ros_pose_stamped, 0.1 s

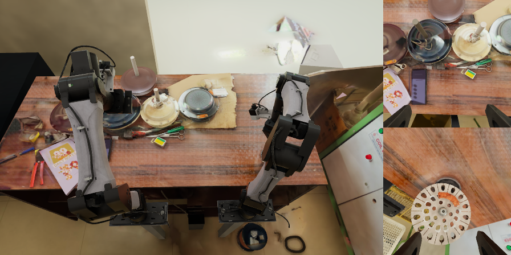R 250 -323 145, -22 -10 -97, 75 -65 -10, 70. L 273 244 322, 49 1 -87, 1 -100 0, 92. Camera -165 12 898, 52 -2 -86, -3 -100 0
right_pose: {position: {x: 0.2495, y: -0.3233, z: 0.1454}, orientation: {x: -0.900, y: -0.419, z: 0.119, w: 0.002}}
right_gripper: {position: 0.0699}
left_pose: {position: {x: 0.2728, y: 0.2437, z: 0.3224}, orientation: {x: -0.968, y: -0.005, z: -0.252, w: 0.002}}
left_gripper: {position: 0.0920}

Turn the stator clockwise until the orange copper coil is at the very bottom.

finished: true
